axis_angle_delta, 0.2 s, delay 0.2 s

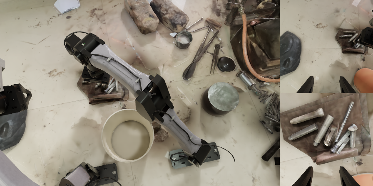R 364 118 98, -1 8 -100, -32 -94 -8, 46. L 264 313 311, 49 -4 -87, -1 -100 4, 45. Camera 41 11 787, 33 -7 -94, -20 -98 0

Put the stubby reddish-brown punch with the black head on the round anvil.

right position: 1.3 -0.4 -0.1; rotation: -0.44 -0.86 0.26 4.7; gripper: 4.6
left position: 0.0 1.1 0.4; rotation: 0.99 0.02 0.14 2.7; gripper: 4.6
